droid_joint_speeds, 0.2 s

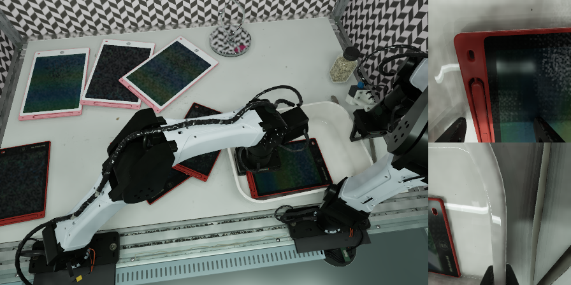R joints -39 89 57 -64 -7 -43, 191 -427 61, -1 17 -98, 7 -98 -18, 8. L joints -72 139 118 -66 1 -72, 148 -150 19, -2 -3 -100, 1 -100 3, 58. Camera -109 -5 704, 46 -6 -89, -13 -99 0

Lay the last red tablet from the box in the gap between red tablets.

[0.01, -0.01, 0.00, -0.01, 0.00, 0.01, 1.00, 0.03, -0.28, -0.52, 0.47, 0.08, 0.03, 0.36]
